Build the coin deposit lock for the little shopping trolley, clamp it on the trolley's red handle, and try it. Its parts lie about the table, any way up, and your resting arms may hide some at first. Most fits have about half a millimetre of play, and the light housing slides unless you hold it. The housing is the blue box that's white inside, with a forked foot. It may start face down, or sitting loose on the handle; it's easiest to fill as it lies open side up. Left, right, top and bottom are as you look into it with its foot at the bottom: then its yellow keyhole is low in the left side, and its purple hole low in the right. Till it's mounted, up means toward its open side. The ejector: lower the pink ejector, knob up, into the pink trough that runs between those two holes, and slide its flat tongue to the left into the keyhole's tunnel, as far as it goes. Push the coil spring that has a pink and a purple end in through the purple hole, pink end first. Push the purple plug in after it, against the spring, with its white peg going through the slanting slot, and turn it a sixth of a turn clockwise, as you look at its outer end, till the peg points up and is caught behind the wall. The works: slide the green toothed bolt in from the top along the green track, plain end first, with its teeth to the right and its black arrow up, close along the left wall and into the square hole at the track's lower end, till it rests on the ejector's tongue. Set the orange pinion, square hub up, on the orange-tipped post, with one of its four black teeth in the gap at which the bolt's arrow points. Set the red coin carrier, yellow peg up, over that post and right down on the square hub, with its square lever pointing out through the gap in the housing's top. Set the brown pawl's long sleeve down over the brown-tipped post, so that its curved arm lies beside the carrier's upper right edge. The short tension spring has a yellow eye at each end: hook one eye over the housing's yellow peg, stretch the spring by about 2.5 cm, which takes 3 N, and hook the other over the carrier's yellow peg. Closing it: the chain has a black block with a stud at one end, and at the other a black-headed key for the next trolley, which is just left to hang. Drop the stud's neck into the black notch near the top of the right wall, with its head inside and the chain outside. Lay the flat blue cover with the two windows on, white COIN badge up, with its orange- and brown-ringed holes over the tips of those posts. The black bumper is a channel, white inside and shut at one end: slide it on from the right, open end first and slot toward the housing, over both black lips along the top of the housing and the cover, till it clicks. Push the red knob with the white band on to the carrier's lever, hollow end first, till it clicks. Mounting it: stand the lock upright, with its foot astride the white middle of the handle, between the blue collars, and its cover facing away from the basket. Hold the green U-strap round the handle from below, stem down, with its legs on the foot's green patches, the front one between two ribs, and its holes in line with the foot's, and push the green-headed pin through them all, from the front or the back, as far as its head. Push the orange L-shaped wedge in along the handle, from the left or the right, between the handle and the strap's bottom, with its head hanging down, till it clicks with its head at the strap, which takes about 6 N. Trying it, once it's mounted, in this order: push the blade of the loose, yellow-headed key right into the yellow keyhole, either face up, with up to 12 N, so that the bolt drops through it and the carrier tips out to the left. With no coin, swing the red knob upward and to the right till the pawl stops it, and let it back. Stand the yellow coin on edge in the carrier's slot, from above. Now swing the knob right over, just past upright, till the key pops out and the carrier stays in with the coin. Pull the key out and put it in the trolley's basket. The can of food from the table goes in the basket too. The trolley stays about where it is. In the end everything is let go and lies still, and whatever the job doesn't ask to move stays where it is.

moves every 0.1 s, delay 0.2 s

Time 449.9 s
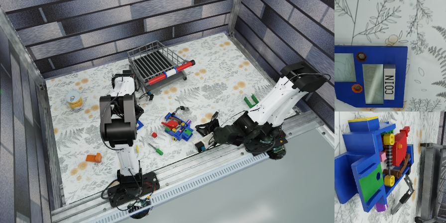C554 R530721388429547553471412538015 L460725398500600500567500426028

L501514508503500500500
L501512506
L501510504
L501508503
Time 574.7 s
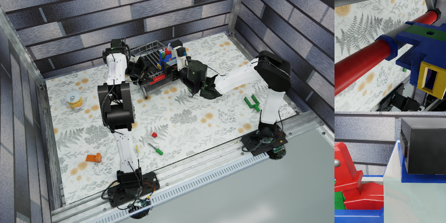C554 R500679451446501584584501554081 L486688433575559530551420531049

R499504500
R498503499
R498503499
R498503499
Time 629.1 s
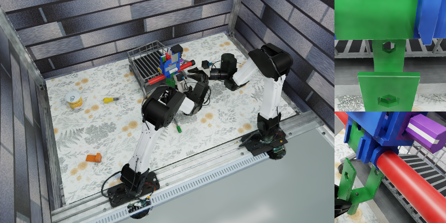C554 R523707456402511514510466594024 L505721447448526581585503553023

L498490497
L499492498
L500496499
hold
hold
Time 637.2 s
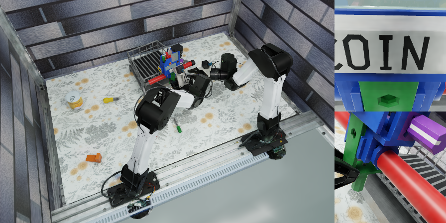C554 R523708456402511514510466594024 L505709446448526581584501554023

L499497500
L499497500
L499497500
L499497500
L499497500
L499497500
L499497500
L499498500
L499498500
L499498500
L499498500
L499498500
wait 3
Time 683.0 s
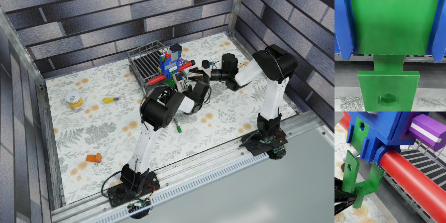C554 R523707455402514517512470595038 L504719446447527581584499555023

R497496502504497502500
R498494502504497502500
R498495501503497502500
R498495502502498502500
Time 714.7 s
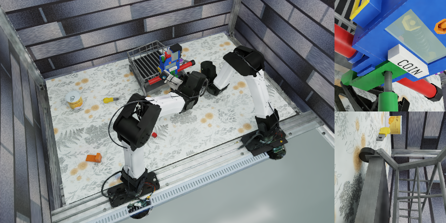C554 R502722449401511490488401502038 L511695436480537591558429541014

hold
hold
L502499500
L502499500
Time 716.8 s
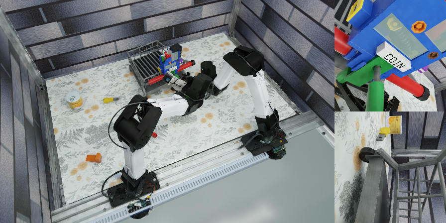C554 R502722450401511490488401502038 L514691433472527592555426539021

L495503496510483510500
L497500496510485509500
L496498498508488507500
L496499499506491506500
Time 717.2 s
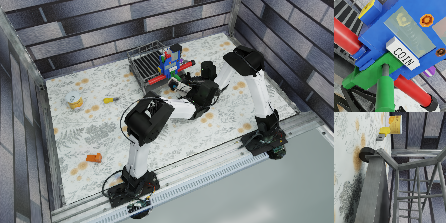C554 R502722450401511490488401502038 L515695433458516589557428540021

L496500500503494505500
L497500499502495504500
L497500498500497504500
L497500498500497504500
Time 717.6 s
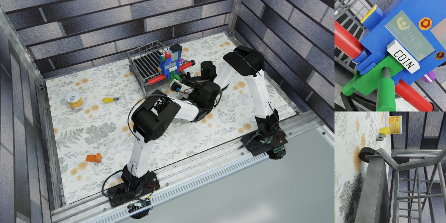C554 R502722450401511490488401502038 L515696433453511587556427539021

L497501497499498504500
L497502497499498504500
L497503497499498503500
L498503498499498503500
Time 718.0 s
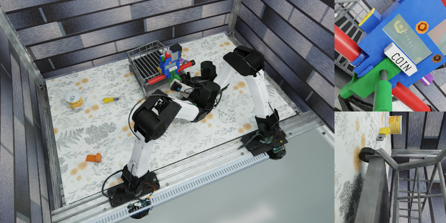C554 R502722450401511490488401502038 L514695433452509587556427539021

L498504498499499502500
L499503498
L500502499
L500502499
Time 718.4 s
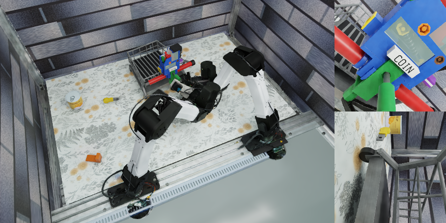C554 R502722450401511490488401502038 L514695433450509586557429540021

hold
hold
hold
hold
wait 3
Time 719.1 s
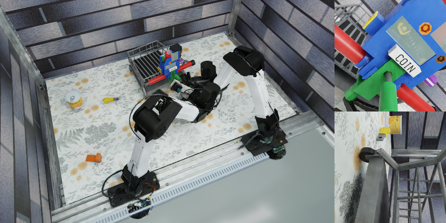C554 R502722450401511490488401502038 L514696433450509586558429541021

hold
L499499503500501500478
L498499506500501500478
L498499505500501500493
L498500507
L497501509
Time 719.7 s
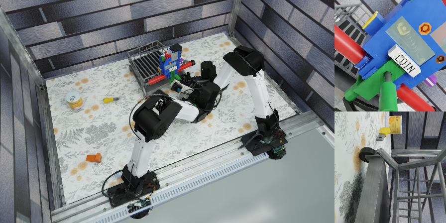C554 R502722450401511490488401502038 L514695433450508586558429540000

L495502511
L493502512
L494501512
L493500513
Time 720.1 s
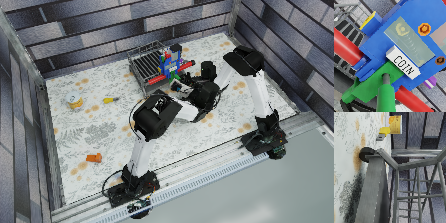C554 R502722450401511490488401502038 L513695434451508587558429540000

L491501514
L491501514
L492501512
L496500509
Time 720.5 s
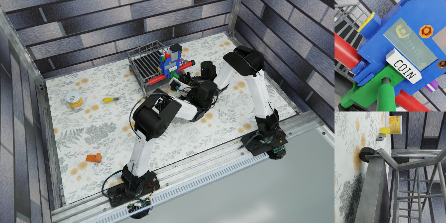C554 R502722450401511490488401502038 L511696436451508587558429540000

L498500506
L498500506
L498500506
L498500506
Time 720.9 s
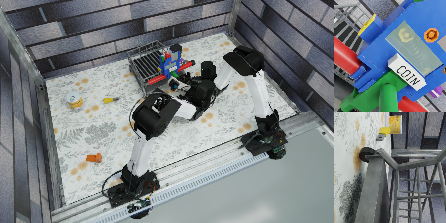C554 R502722450401511490488401502038 L511696437451509587558429540000

L498500505
L499499504
L501498502
L501498502
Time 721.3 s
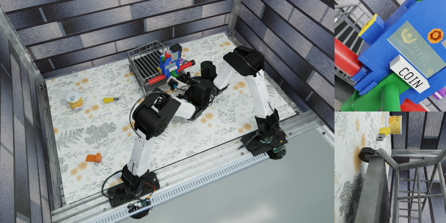C554 R502722450401511490488401502038 L510696438451509587558429540000

L501498502
L501498502
L500498501
R512501501 L503498486498499502500
R525503503500500501500 L506499472495499505500
R524503501 L507499470495499505500
R531494502500500503500 L495497470492498508500
R534488498499498503500 L481497474490497511500
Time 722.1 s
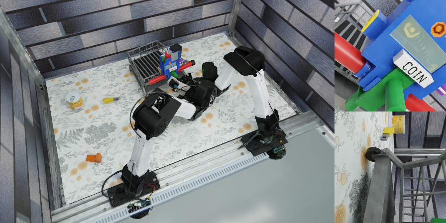C554 R507725450401513492487401505038 L512698436452511587561433542000

R533486495498498502500 L474499477489496512500
R526473492492499503500 L468503478486496515500
R516466486486499503500 L464506478483496517500
R511464482480500502500 L460508477480497519500
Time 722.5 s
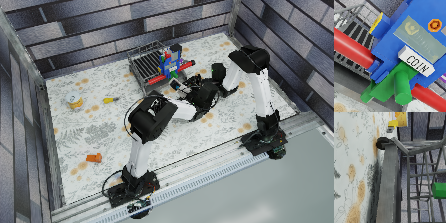C554 R517724451401513495487401509038 L509697431450515585566443549000

R508465483476501501500 L460508477477498520500
R506468485473502500500 L460509477475499519500
R506471486471503500500 L460510476474500519500
R505474487469503499500 L460512474473501519500
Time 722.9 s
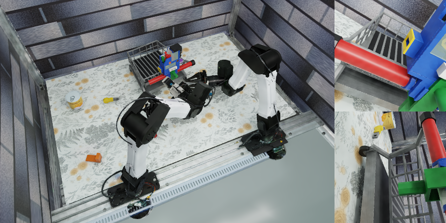C554 R521713446401509495490404527038 L498699428445522580571463560000

R503475486469504499500 L460512473472502518500
R502475487469504499500 L460512472472502517500
R502476487469504499500 L460512472471502516500
R503477489468504499500 L460513470471503515500
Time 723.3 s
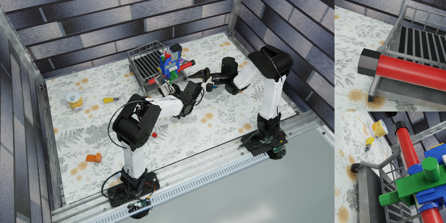C554 R522705442400507495491415551038 L486701423441533573575489566000

R503477489468505499500 L460513469470503514500
R503477488468505499500 L461513467469504513500
R503478488468505499500 L462512467469505512500
R503479489467504500500 L462513464469505510500
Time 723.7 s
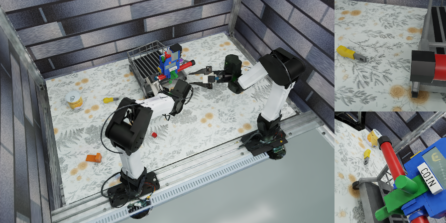C554 R523696438400506497494431572038 L474704418437545564575514565000

R503480489467504500500 L462513463468506509500
R503481489467504500500 L464513462468506507500
R503479488468504500500 L465513461468506505500
R503479489468504500500 L467513459468507503500
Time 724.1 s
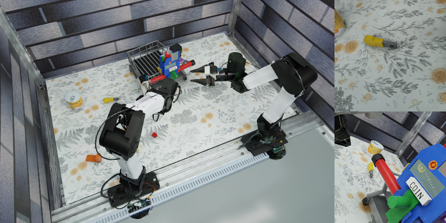C554 R524688434400504499498454589038 L462707411436557551575535556000

R503480489468504500500 L467513457468507502500
R503481490468504501500 L469513456468508500500
R502480490468504501500 L471513455468509498500
R502478491469504502500 L473513454468509495500
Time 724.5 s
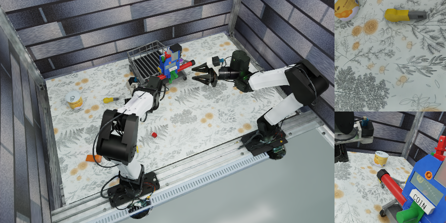C554 R524681430400503501501480598038 L451709403437569535577548542000

R502477491469504502500 L475512453469510494500
R502474492470504503500 L478510453470510491500
R502472493471504504500 L481508454471511489500
R502470493471503504500 L484506455473511487500
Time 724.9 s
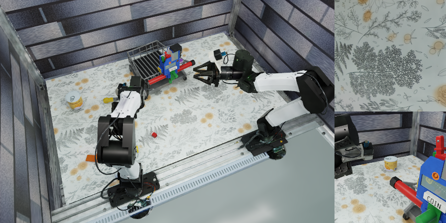C554 R525676426400502504504509600038 L440712392444581517582552524000

R502470493471503505500 L486503457475511485500
R502470493471503505500 L489501459477511483500
R502470492472503505500 L491501459477511481500
R502470493472503505500 L494501460478512479500
